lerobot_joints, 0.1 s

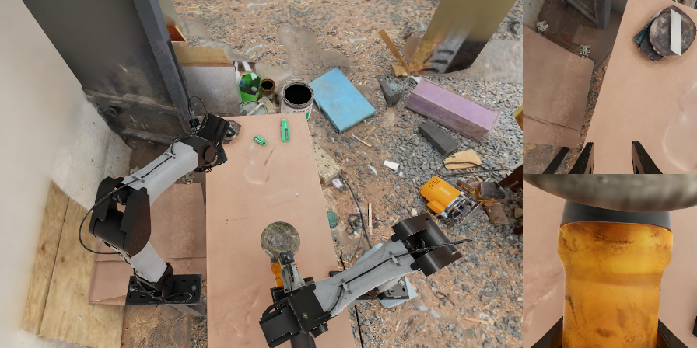R joints 114 83 51 -61 27 100, -20 -61 85, 43 15 -89, 26 -97 -3, 61. L joints -26 96 70 -41 -19 -45, 369 168 120, 47 13 -87, 36 -93 6, 33. Camera -167 -8 967, 49 1 -87, -2 -100 -2
{"right_j1.pos": 114.1, "right_j2.pos": 83.4, "right_j3.pos": 51.3, "right_j4.pos": -60.8, "right_j5.pos": 26.8, "right_j6.pos": 100.4, "right_grip.pos": 66, "left_j1.pos": -26.4, "left_j2.pos": 96.3, "left_j3.pos": 70.2, "left_j4.pos": -41.4, "left_j5.pos": -19.1, "left_j6.pos": -44.6, "left_grip.pos": 36}

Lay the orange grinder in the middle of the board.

{"right_j1.pos": 104.0, "right_j2.pos": 80.8, "right_j3.pos": 46.8, "right_j4.pos": -56.2, "right_j5.pos": 27.8, "right_j6.pos": 87.4, "right_grip.pos": 39, "left_j1.pos": -26.4, "left_j2.pos": 96.3, "left_j3.pos": 70.2, "left_j4.pos": -41.4, "left_j5.pos": -19.1, "left_j6.pos": -44.6, "left_grip.pos": 37}
